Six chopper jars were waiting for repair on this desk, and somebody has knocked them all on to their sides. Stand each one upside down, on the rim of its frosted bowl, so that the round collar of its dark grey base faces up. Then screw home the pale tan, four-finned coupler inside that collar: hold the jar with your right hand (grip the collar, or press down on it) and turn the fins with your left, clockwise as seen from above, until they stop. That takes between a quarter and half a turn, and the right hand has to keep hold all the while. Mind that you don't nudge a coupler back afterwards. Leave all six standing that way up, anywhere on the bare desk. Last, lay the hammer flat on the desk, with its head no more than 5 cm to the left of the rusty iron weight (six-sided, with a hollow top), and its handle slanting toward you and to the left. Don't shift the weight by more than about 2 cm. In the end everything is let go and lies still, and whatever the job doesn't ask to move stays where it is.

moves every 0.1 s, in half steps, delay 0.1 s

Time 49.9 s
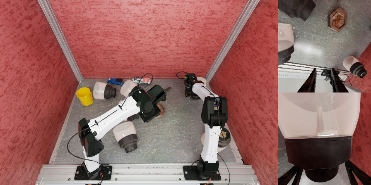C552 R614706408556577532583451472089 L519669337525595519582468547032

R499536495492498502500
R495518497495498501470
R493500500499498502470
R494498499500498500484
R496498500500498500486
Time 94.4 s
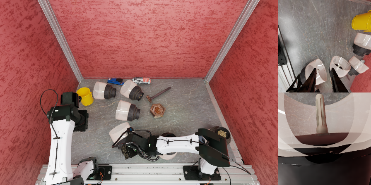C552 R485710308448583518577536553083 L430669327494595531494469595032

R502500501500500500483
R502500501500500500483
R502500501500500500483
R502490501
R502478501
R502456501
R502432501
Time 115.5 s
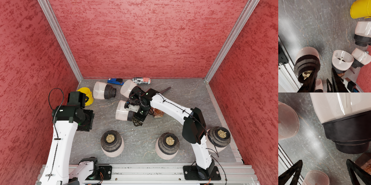C552 R501696348476597494535515592095 L437668328499595532507468594032

R530438559547484511500
R524434551537492512500
R518438545530500513500
R515442539525504512500
R516446532521506512500
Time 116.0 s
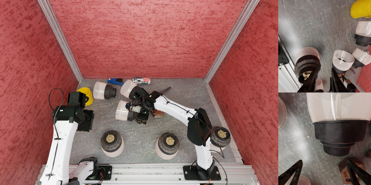C552 R503698355474596510517495598095 L437669328499595532507468595032

R517446531519508511500
R515442530518510513500
R517442531518510513500
R517438526515512514500
R516434523511516513500
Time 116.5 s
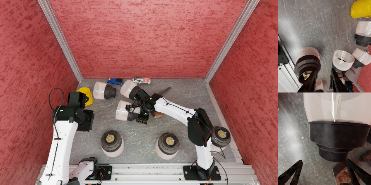C552 R503701357473595516510486599095 L437669328499595532507468595032

R516432521508518514500
R518430517506520513500
R519432516505520512500
R520432514505520512500
R519438511503518511500
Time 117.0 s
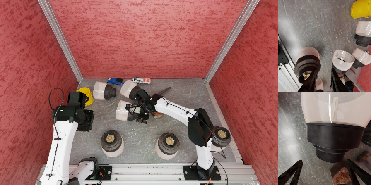C552 R503699359472594519509483598095 L437669328499595532507468595032

R513452505501516510500
R505474499497512505500
R499494497496506502500
R498504496
R497506498
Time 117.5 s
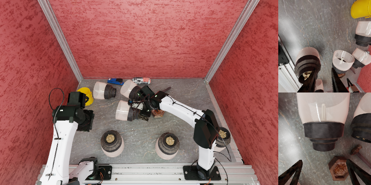C552 R505692360469592523517482597095 L437669328499595532507468595032

R497504498
R496504500
R496504500
R496504500
R496504500
R497504501
R497504501
R498506499
R498506499
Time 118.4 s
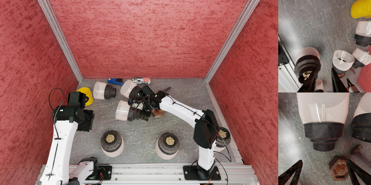C552 R505691360469592522518483597095 L437669328499595532507468595032

R500506500
R489532507
R478558515
R471574518
R473576519
R479562513
R482550511
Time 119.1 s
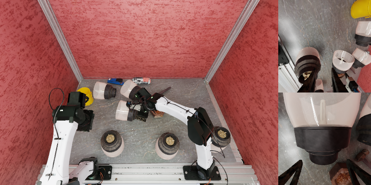C552 R502701363470593521518484597095 L437669328499595532507468595032

R484542507
R488540505
R490536501
R494534499
R495530497
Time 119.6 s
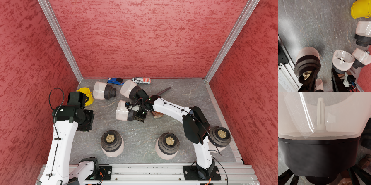C552 R499706366468592522518482597095 L437669328499595532507468595032

R497530498
R499526495
R501524494
R501520494499502497493
R502520492499502497493
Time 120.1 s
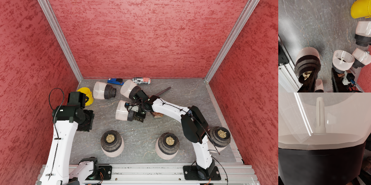C552 R499708366468592523518482597094 L437669328499595532507468595032

R502520492498502496495
R504520493
R503516495
R504510498
R503506499501502498471
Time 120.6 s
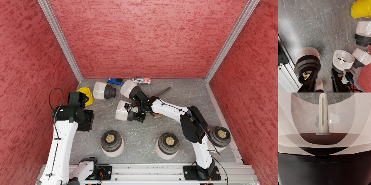C552 R498710365468592522518483597088 L437669328499595532507468595032

R504506500501502498471
R504506500499502497483
R505504499499500497484
R505504499499500497484
R505502499
R505500499
R505492499
R505482499
R505458499
R505434499
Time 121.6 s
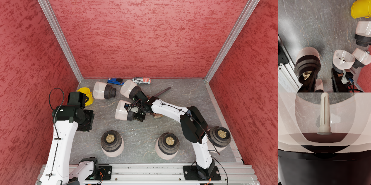C552 R498710365468592522518483597076 L437669328499595532507468595032

R503436499
R495442504
R488448509507498508490
R484450512507498511490
R484450512507498511490
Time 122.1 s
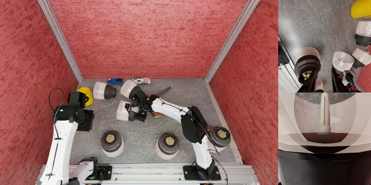C552 R501708364474595520518485597076 L437669328499595532507468595032

R484450512507498511490
R484450512507498511490
R483454513507498511490
R483458513507498511490
R486466508507498508490
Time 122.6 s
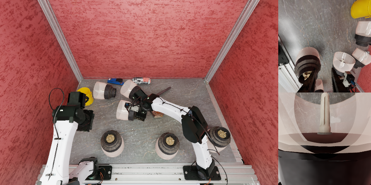C552 R500705364473594520518485597076 L437669328499595532507468595032

R491476504505498507490
R495480501503500506490
R495482501503500506490
R495488501
R496496502
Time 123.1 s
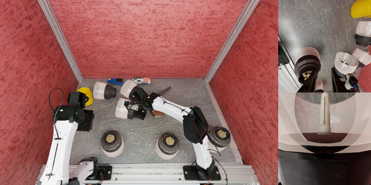C552 R499702365471593522518483597076 L437669328499595532507468595032

R499504502
R500508500
R500510500
R501510498
R503510499
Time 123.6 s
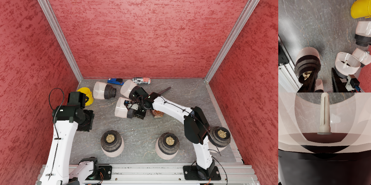C552 R498701365469592523518482597076 L437669328499595532507468595032

R504510498
R504508498
R501506498
R500504500
hold
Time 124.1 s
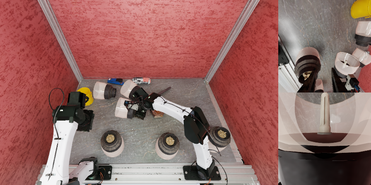C552 R499701365469592522518483597076 L437669328499595532507468595032

hold
R509488492506492490490
R517472482511486481490
R529462470518478469490
R538450462522474462490
R545438462528470461490
R553438464530470457490
R560444465529470454490
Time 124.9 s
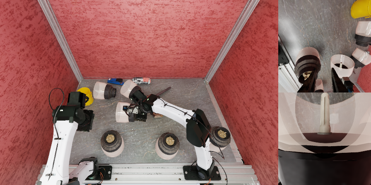C552 R501696359480594527501472596076 L437669328499595532507468595032

R568456463527472449490
R569464461525472445490
R570464460526474443490
R567462460528474444490
R565458459528474444490
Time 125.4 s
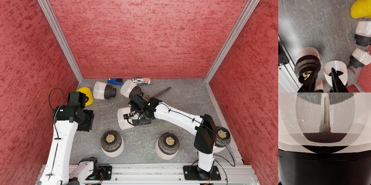C552 R508688351494592539474460588076 L437669328499595532507468595032

R563458460530474444490
R561458464530476444490
R558462464532476442490
R557462466532476442490
R554462467534476441490
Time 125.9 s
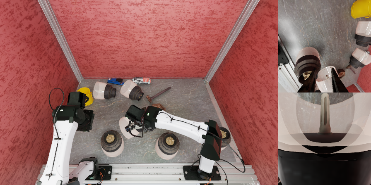C552 R511682342506585552449458575076 L437669328499595532507468595032

R554460467534476441490
R549460468537476441490
R547460472537474441490
R540462475540474440490
R534462478541474438490
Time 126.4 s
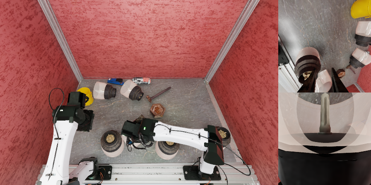C552 R513678332513574565427463557076 L437669328499595532507468595032

R523464481542472439490
R515470483543472437490
R508480486544472436490
R503490488546470432490
R502490492544472436490 L530504497496512500500
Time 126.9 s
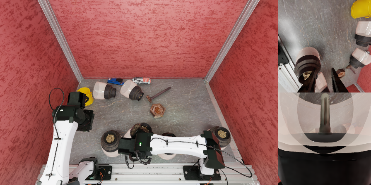C552 R510675324513561578412471538076 L437669328499595532507468595032

R505486496545472438490 L560508493494524499500
R511482504538480446490 L559508490492524498500
R512482507536482449490 L563510488491524499500
R512484507535482451490 L566514483489524498500
R510484506535482451490 L573514482489526498500
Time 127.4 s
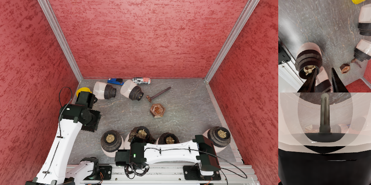C552 R508676320512550586405480525076 L447670327504595529521470593032

R510488503534480450490 L574512481487526499500
R507488504534482450490 L576512482487528499500
R509488505533482452490 L572508484488526500500
R507488504534482453490 L575502483489528498500
R509490505534482453490 L581494485490528497500
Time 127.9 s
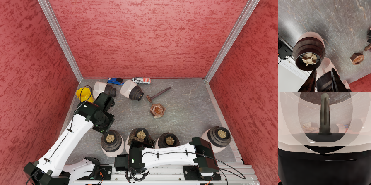C552 R506677319510544589403487518076 L462673324509598519541478588032

R508490507533484455490 L575494486490528497500
R508500509531486458490 L577494483489530498500
R508506509529486462490 L579494479489532498500
R510506511528488463490 L567492481489526498500
R506508510527488465490 L566494483489526498500
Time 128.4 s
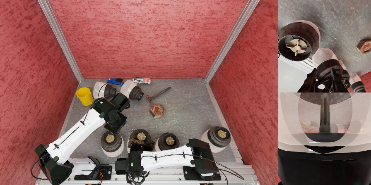C552 R507680318510541591401492514076 L478674322513599511560483579032

R506510510528490468490 L566494483488526500500
R507512511527490469490 L571492481487530502500
R507512511525490468490 L573494478486534501500
R507508511526490471490 L561496478487532502500
R507506511526490471490 L552498475487530502500
